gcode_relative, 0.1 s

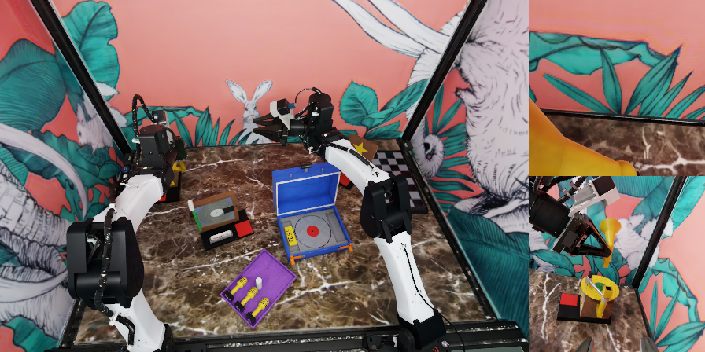R 539 46 290, 12 99 0, 94 -11 31, 24. L 554 309 239, 93 8 -36, 9 -100 1, 14. Camera -86 54 827, 63 -3 -78, -6 -100 -1

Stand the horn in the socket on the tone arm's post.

T1 G91 G1 X0.0 Y0.0 Z0.0 A0.0 B0.0 C0.0 S23.9
T2 G91 G1 X8.8 Y1.8 Z-0.1 A0.1 B-0.6 C0.4 S0.0
